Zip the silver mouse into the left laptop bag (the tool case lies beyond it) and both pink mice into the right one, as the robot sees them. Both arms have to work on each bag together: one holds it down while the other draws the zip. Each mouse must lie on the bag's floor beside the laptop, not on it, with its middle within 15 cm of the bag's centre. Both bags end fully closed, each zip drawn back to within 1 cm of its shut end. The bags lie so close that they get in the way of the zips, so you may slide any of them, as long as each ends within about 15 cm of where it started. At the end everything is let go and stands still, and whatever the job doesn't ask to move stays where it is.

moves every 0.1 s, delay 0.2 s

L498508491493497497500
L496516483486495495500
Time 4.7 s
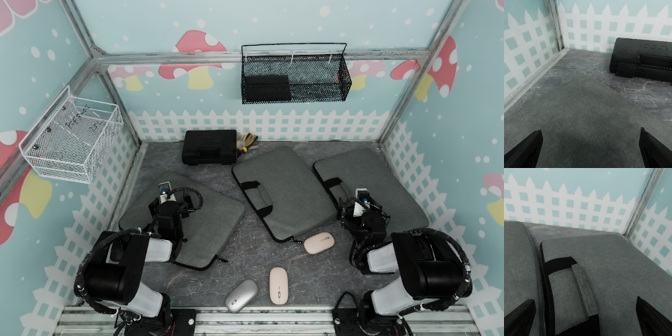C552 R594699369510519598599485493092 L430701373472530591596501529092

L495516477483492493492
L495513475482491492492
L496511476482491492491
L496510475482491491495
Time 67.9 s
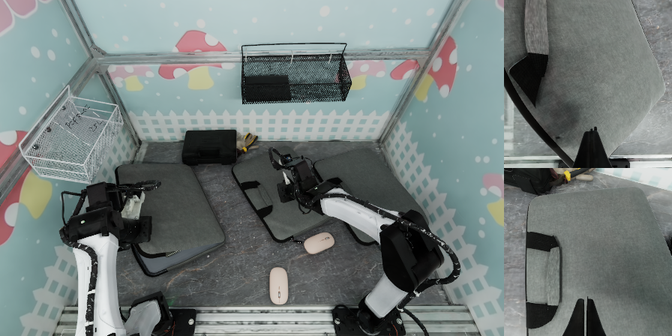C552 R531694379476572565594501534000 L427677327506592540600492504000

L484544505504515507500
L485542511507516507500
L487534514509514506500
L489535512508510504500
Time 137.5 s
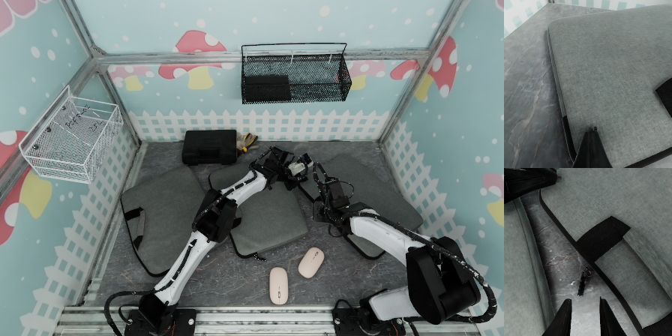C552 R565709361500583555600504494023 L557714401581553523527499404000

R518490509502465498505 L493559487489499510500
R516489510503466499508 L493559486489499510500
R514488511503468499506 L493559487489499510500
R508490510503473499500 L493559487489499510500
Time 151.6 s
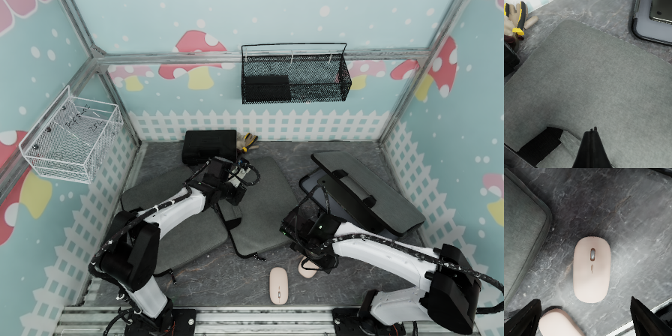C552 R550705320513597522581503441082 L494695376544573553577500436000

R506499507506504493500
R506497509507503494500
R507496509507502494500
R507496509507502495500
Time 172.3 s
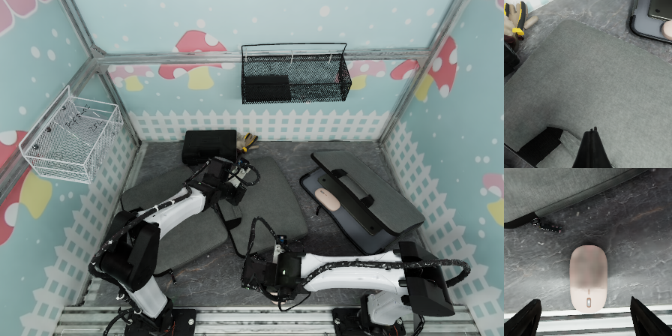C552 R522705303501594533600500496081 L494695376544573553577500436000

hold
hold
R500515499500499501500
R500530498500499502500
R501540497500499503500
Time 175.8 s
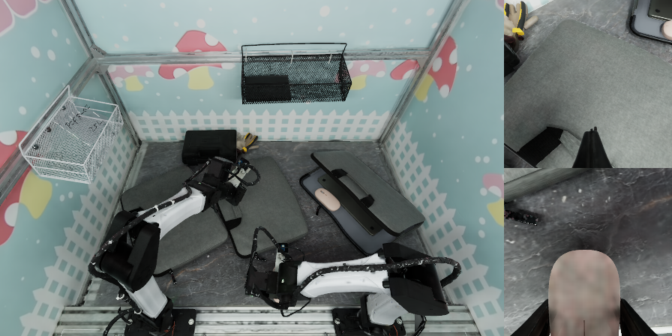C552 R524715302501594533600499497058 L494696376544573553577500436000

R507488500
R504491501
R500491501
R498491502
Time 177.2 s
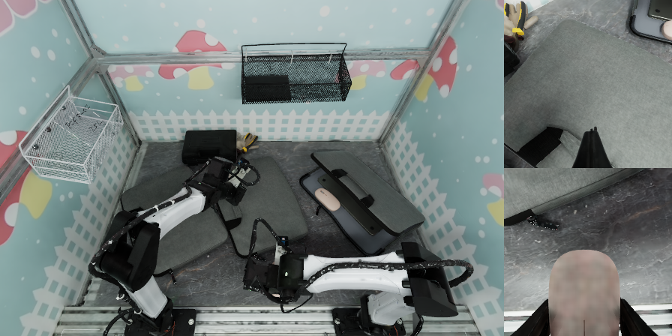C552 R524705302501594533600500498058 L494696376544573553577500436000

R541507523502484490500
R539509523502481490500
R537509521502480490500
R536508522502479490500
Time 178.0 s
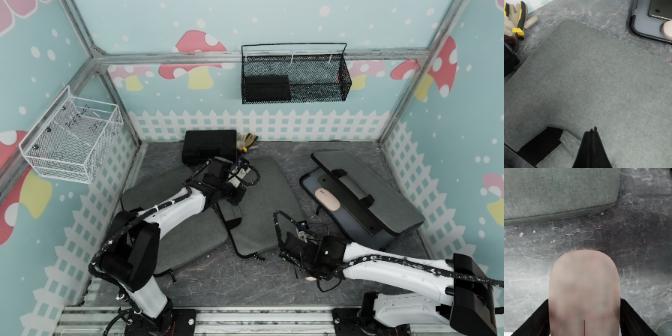C552 R547705316504593537597487521058 L494696376544573553577500436000

R532508522502479491500
R531509522502480492500
R530509522502481493500
R527509521501482495500
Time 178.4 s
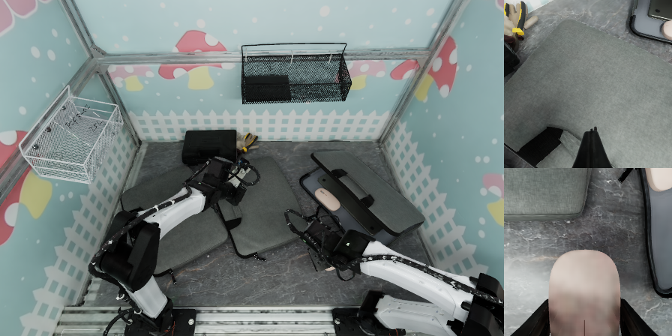C552 R561705323507591541592478533058 L494696376544573553577500436000

R525509521501483496500
R524508521501483497500
R521508520501484498500
R509507515501486499500
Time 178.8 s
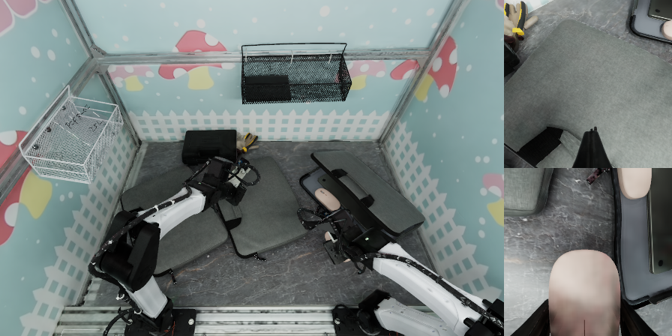C552 R574706330511590543587470540058 L494696376544573553577500436000

R504507513501487500500
R504508512501489501500
R507509512501491501500
R507509511501493501500
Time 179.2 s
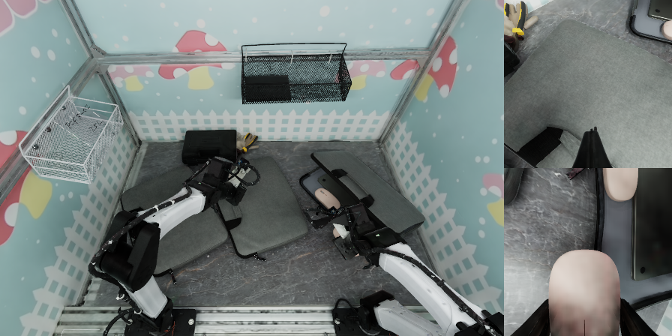C552 R582706334511589544582466547058 L494696376544573553577500436000

R502508510500492502500
R500508509500493502500
R499508508501494503500
R499507509501494503500
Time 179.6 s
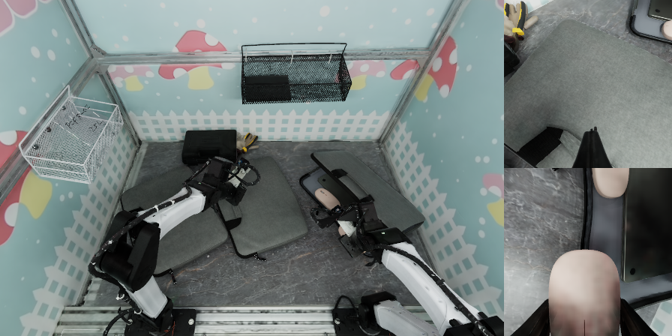C552 R587707336513589544580464549058 L494696376544573553577500436000

R500507509502495503500
R499507508501495503500
R496507507501496503500
R494507505501496504500
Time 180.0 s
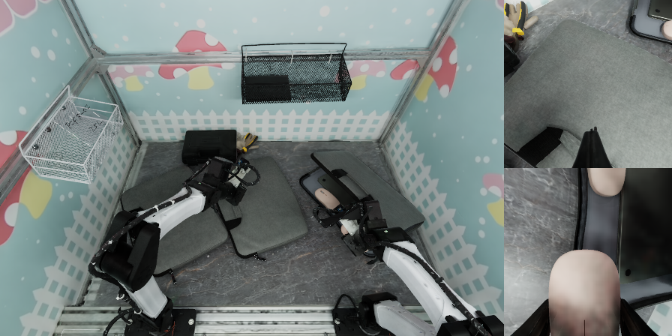C552 R589707337513589545578463550058 L494696376544573553577500436000

R493507505501497504500
R493506505501497504500
R493506504501497504500
R493506504501497504500
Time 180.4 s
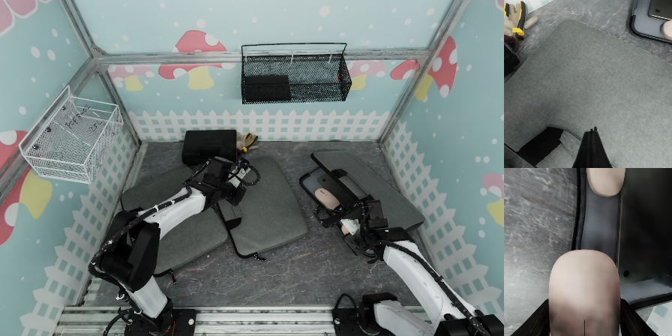C552 R590707337513589545577463551058 L494696376544573553577500436000

R494506503501498504500
R496504502
R498501502
hold
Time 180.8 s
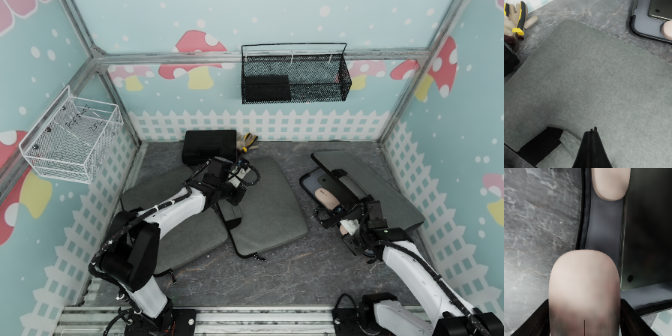C552 R588709338509589545577465553058 L494696376544573553577500436000

hold
hold
hold
R500502514502502498500
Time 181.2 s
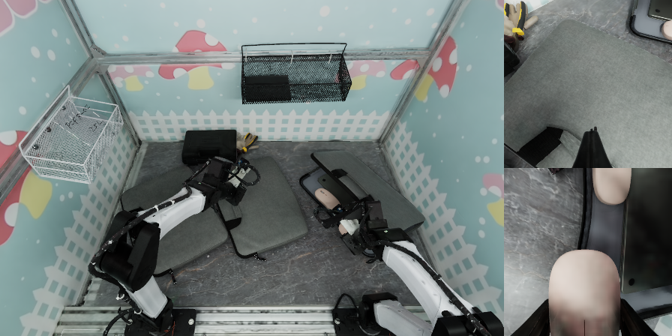C552 R588709339508588546578466553058 L494696376544573553577500436000

R500505529505503496500
R499504536507504495500
R503502541508504496500
R506498543508504496500
R508498542507503499500
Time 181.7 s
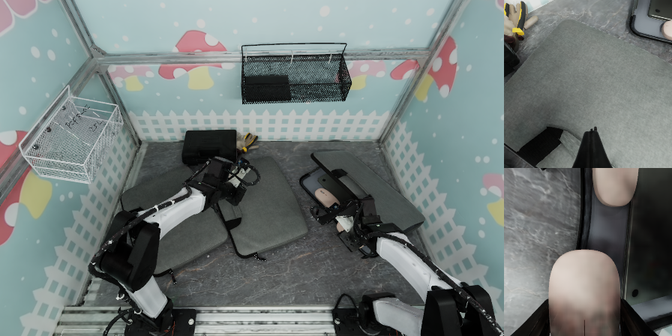C552 R588714343511589544577465553058 L494696376544573553577500436000

R509500538505501502500
R510503526503501503500
R509505518501501504500
R503501512502500503500
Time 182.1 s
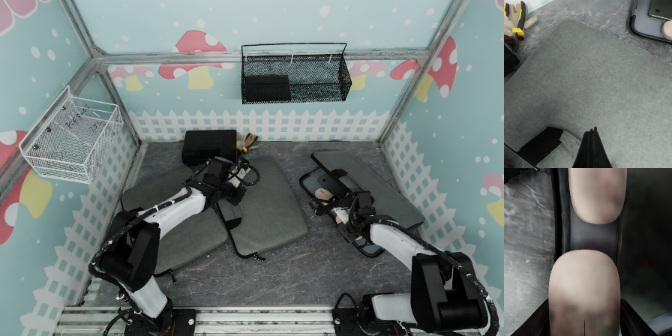C552 R591718352513589544578464550058 L494696376544573553577500436000

R500497511503499502500
R498494509503499501500
R498495507
R499496506
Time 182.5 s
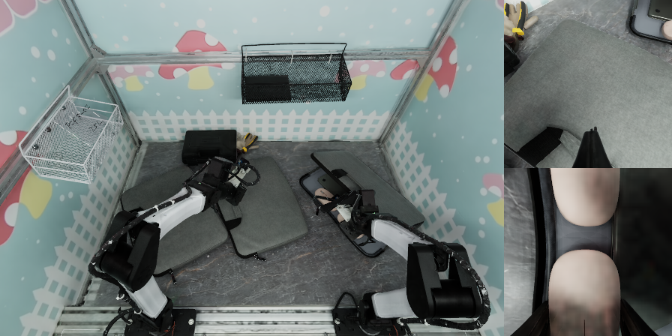C552 R592720354511589544580466550058 L494696376544573553577500436000

R499496506501499500514
R499495506
R499495505
R500499501500500500491
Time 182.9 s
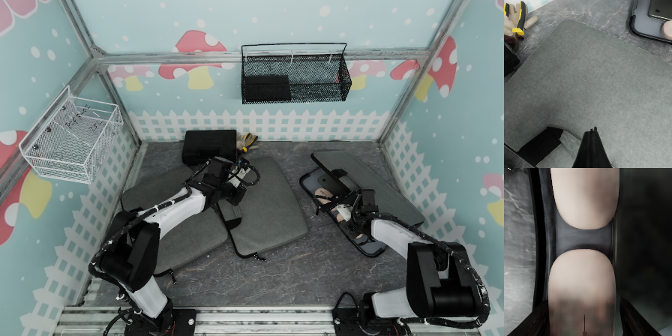C552 R592720355510589545580466550066 L494696376544573553577500436000

R500502498499500500495
R500502498499500500495
R500502498
R500502498
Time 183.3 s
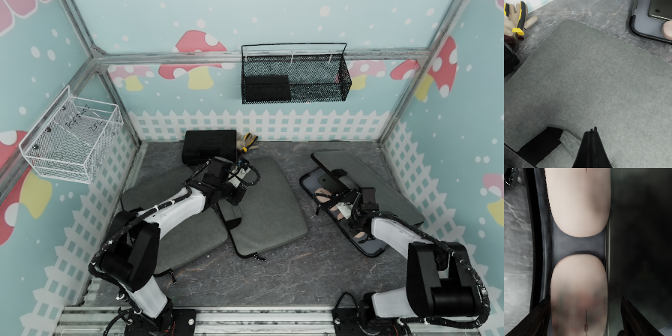C552 R592718356510588546580465549064 L494696376544573553577500436000

R500501498
R500501498
R500501498
R500501498
R500501498
R500501498
R500501498
hold
R497492496506499495500
R495482494513497491500
R490478484513498493504
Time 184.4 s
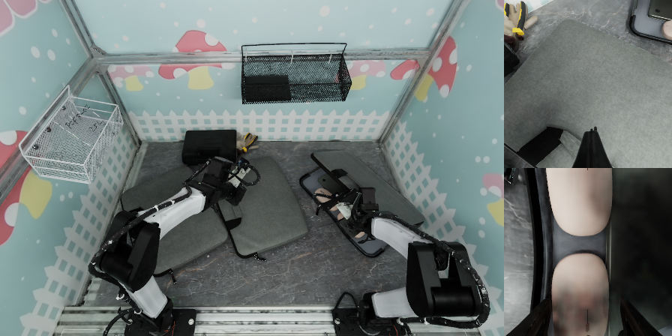C552 R592719356510588546580465550063 L494696376544573553577500436000

R488477482511499496500
R490481482507501499500
R493491480502502500500
R492491474496503503500
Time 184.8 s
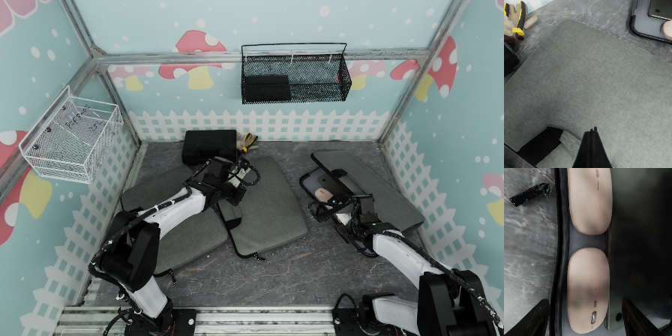C552 R588712352512582556575456549066 L494696376544573553577500436000

R489486469492504506500
R492488476493504505500
R495489487496504504500
R499496494498503502500
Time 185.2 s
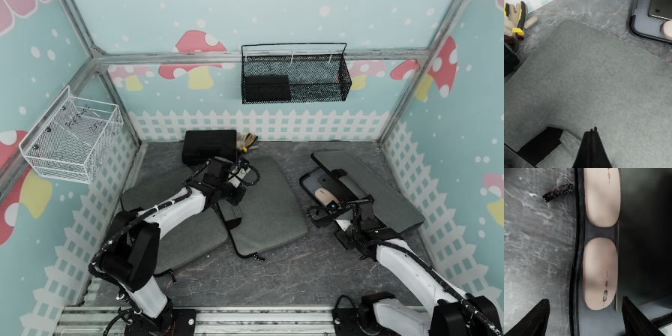C552 R585708344510583554576459550066 L494696376544573553577500436000

R499498497
R498496501
R498495502
R498495503
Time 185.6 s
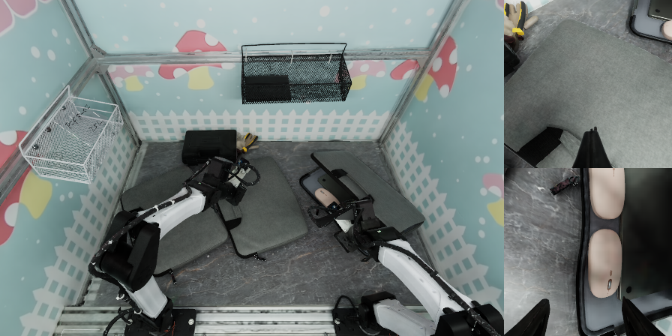C552 R584708342510586551578462550066 L494696376544573553577500436000

R499495503
R499496503
R499497502
R500498502
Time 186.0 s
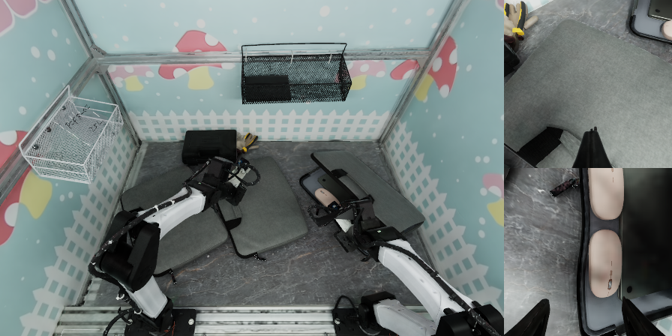C552 R584707342509585551578462549066 L494696376544573553577500436000

hold
hold
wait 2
R501486496498502502485
R502471492496504504485
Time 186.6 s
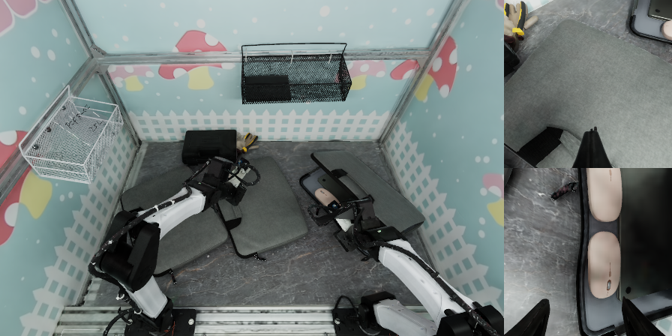C552 R584707342509585552579462549066 L494696376544573553577500436000

R502462489494506505492
R503462487493506506481
R504468483491506505481
R504470483490506505490
